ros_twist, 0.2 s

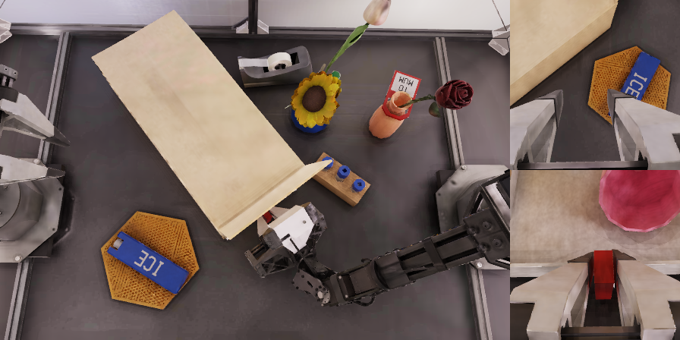R -9 -32 37, 68 51 -53, 60 -80 -1, 12. L 1 225 342, 0 -58 -82, -100 0 -1, 32. Camera -148 -5 773, 30 0 -95, 1 -100 1

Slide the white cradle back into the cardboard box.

right_twist: {linear: {x: 0.043, y: 0.036, z: 0.000}, angular: {x: 0.00, y: 0.00, z: 0.00}}
right_gripper: {position: 0.005}
left_twist: {linear: {x: 0.000, y: 0.000, z: 0.000}, angular: {x: 0.00, y: 0.00, z: 0.00}}
left_gripper: {position: 0.032}
